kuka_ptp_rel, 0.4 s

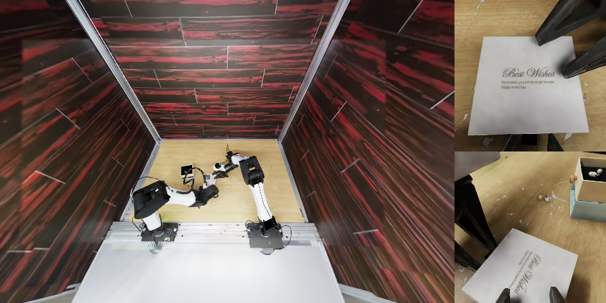R joints 23 139 96 -50 -69 -93, 337 7 47, -37 85 -36, 92 40 -1, 33. L joints -61 104 41 6 -39 -43, 268 38 27, 75 -8 -65, -10 -100 0, 25. Camera -110 -93 893, 63 1 -78, 0 -100 -1

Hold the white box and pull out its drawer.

R: PTP_REL {A1 -0.03, A2 0.02, A3 -0.10, A4 0.17, A5 -0.17, A6 0.10}
R: GRIP(31.6)
L: PTP_REL {A1 0.20, A2 -0.36, A3 -0.89, A4 1.08, A5 -0.09, A6 0.57}
L: GRIP(6.9)
